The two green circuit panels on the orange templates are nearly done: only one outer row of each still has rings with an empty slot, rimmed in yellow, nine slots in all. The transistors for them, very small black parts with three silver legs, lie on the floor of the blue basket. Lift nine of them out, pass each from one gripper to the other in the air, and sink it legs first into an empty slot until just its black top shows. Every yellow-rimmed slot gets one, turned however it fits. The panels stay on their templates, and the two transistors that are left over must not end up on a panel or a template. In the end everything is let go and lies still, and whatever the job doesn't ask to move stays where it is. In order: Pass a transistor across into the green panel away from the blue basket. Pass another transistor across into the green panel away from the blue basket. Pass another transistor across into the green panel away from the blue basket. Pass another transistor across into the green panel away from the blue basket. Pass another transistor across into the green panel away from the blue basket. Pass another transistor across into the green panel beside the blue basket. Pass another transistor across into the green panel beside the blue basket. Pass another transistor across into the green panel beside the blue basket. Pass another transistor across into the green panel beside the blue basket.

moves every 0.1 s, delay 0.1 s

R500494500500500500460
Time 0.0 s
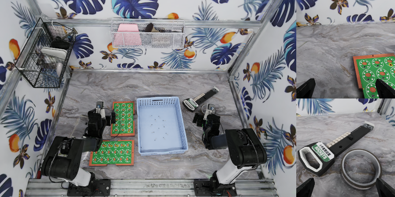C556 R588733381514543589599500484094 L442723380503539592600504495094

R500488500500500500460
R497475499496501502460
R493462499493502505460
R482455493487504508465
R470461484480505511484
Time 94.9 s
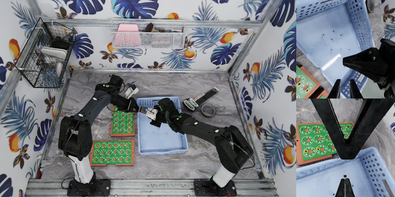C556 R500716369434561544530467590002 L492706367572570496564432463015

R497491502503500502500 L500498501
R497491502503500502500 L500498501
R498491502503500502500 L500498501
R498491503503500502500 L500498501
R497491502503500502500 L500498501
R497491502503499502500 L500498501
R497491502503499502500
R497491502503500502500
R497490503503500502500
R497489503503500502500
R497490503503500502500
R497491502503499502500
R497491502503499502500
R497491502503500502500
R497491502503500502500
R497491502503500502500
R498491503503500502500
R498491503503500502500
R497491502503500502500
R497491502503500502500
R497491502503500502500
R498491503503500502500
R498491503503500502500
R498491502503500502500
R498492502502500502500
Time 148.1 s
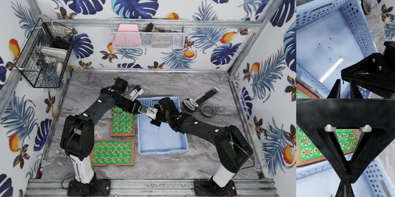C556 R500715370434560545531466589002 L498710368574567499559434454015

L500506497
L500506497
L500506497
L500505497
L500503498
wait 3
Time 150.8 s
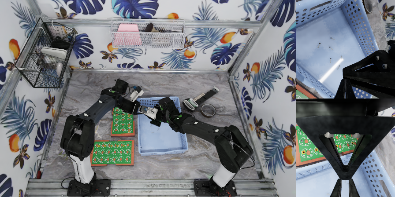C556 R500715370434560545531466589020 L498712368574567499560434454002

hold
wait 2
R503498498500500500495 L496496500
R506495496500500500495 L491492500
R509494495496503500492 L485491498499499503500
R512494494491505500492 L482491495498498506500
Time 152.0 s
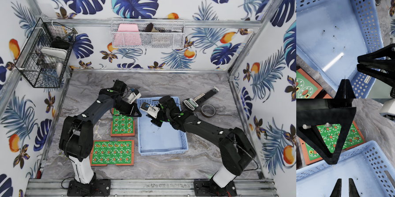C556 R503714366438567540541484590012 L493712363567574496566437460002

R520511495476521499500 L477496486499493513500
R519511496477522498500 L477500484498493513500
R520515496478523497500 L479501483497493514500
R520519495477523496500 L479501483498493514500
R519522495477523495500 L481500483498493513500
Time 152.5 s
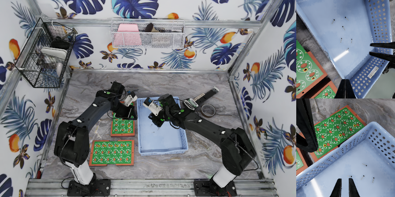C556 R506714363446576535560506579012 L487713358558581497576445467002

R518524495477524495500 L481501481498493513500
R518527495478524494500 L482501481498492513500
R518528494478525493500 L482501482499492514500
R517527494478525492500 L482501482499492514500
R517526495479525492500 L482501482499492514500
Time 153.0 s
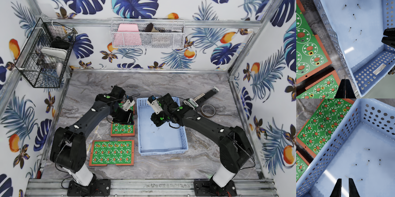C556 R510718361455585529579522558012 L483715351548588497584454473002

R517526494480526492500 L481502482499492514500
R518527492481526491500 L481503482499492514500
R517527492481526491500 L481503483499492514500
R515526492482525490500 L481503483499492514500
R515526492482526490500 L481503483500491514500
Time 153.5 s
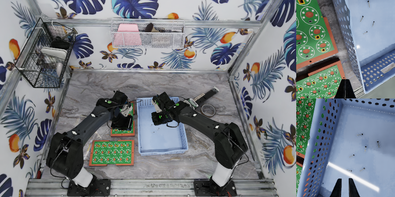C556 R512722360465591522591527531012 L480717345537593497591463480002

R515526491483526489500 L481504483500491514500
R515526490483526488500 L481504483500491514500
R516526490484526488500 L482504484501491514500
R516526491485526487500 L481505484501491514500
R517526491485527487500 L481506485501491514500
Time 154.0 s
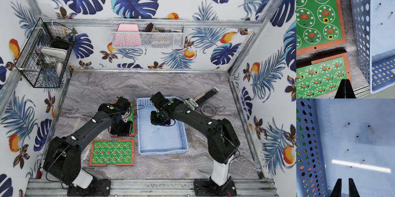C556 R513727358477596513597524496012 L477721337525597497596475487002

R516526491486527486500 L481506486501491514500
R516526491486527485500 L482508487502491514500
R516526490487527484500 L482509488502491514500
R516526491489523485500 L484511492503491514500
R516526491490519486500 L485511497503490514500
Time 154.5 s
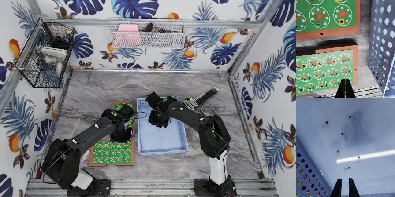C556 R513732358488599506592514464012 L474726331512599496599488495002

R516521492493513488500 L487507501504492511500
R515520493495508490500 L488508503503494509500
R515519493496505491500 L488510503503496507500
R514519493496503491500 L489511502502497506500
R514520493496502491500 L490509502502498506500
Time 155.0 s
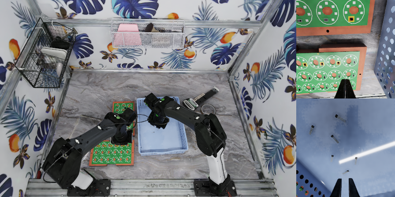C556 R514734358491600503588509454012 L473730330507600498600493500002

R514523493496501491500 L492507503502498505500
R514525493497501492500 L492508504503499505500
R514525493497500492500 L491507503502499505500
R514525493497500492500 L491506502502499506500
R513523494497500492500 L491505502502499505500
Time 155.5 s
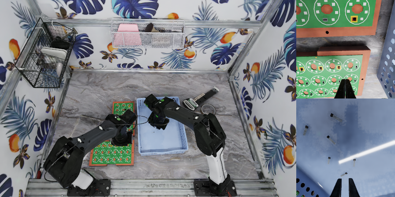C556 R514737357492600503588508454012 L473732331507600498600493500002

R513521494497500492500 L491504502502499505500
R514521493496500491500 L490502501502499505500
R515520492496500491500 L491501502502499505500
R515520492496500491500 L490500502502499506500
R514519492496500492500 L490500501501499506500
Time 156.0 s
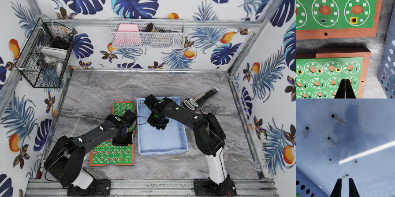C556 R514737358492600503588509454012 L473733331507600499600493500002

R514518492496500492500 L490500501501499506500
R514518492496500492500 L490500501501499505500
R514518492496500492500 L491500501502499505500
R515518492496500492500 L491499501502499505500
R514518492496500492500 L491499501502499505500
R513517493497500492500 L490499501501499505500
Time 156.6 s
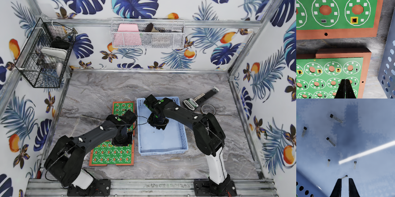C556 R514738357493600502588507454012 L473733331507600499600493500002

R511514495498500493500 L490499501502499505500
R511512495498500494500 L490499501502499505500
R510512495498500494500 L491499501502499505500
R510512495498500494500 L490499501502499505500
R510512495498500494500 L490499501502499505500
R510512495497500494500 L490499501502499505500
R510512495497500495500 L490499501501499505500
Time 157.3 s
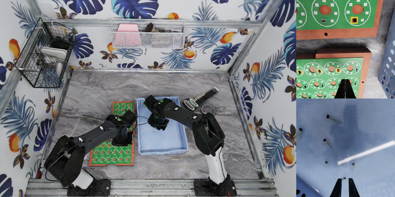C556 R515739357494600502588506454012 L473733331507600499600493500002

R509511495498500495500 L490499501501499505500
R508508495498500496500 L492499501501499505500
R507507496498500496500 L493499501501499504500
R507506496499500497500 L493499501501499504500
R507506496499500497500 L493499501501499504500
